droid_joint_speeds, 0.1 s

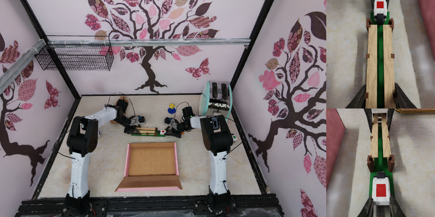R joints 11 124 73 -19 -53 -64, 402 -92 23, 7 82 -56, 100 -8 0, 23. L joints -15 131 97 -47 40 76, 415 75 28, -4 -64 -77, -100 7 0, 39. Camera -143 -54 879, 65 -2 -76, -3 -100 0

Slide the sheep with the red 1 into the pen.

[0.11, 0.01, -0.01, 0.16, 0.00, 0.18, 0.89, 0.00, 0.00, 0.00, 0.00, 0.00, 0.00, 0.79]
